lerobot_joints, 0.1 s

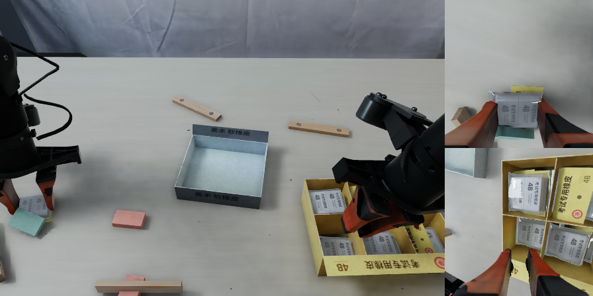R joints 7 94 -48 35 53 -19, 258 -167 84, 0 43 -90, 4 -90 -43, 18. L joints 5 119 -74 -3 63 -19, 336 279 15, -18 -1 -98, 31 -95 -5, 39. Camera -11 -12 476, 71 2 -71, 2 -100 -1
{"right_j1.pos": 7.3, "right_j2.pos": 93.9, "right_j3.pos": -48.4, "right_j4.pos": 34.7, "right_j5.pos": 52.9, "right_j6.pos": -19.0, "right_grip.pos": 18, "left_j1.pos": 4.5, "left_j2.pos": 118.5, "left_j3.pos": -74.3, "left_j4.pos": -3.0, "left_j5.pos": 62.7, "left_j6.pos": -18.6, "left_grip.pos": 39}

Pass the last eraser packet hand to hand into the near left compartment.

{"right_j1.pos": 6.9, "right_j2.pos": 93.2, "right_j3.pos": -49.2, "right_j4.pos": 33.6, "right_j5.pos": 54.0, "right_j6.pos": -18.4, "right_grip.pos": 18, "left_j1.pos": 4.5, "left_j2.pos": 118.5, "left_j3.pos": -74.3, "left_j4.pos": -3.0, "left_j5.pos": 62.7, "left_j6.pos": -18.6, "left_grip.pos": 0}
